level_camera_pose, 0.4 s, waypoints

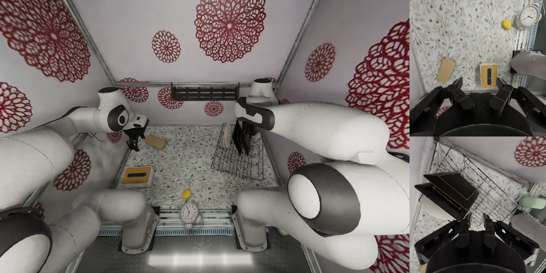R 261 599 522, 5 100 -4, 40 -6 -92, 29. L -363 595 444, 0 100 -3, 0 -3 -100, 85. Camera 896, 0 77 64, 100 0 0
R565650380505600496540494408029 L409649361500600497500497400085

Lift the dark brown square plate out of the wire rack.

R566654397512599492574486435029
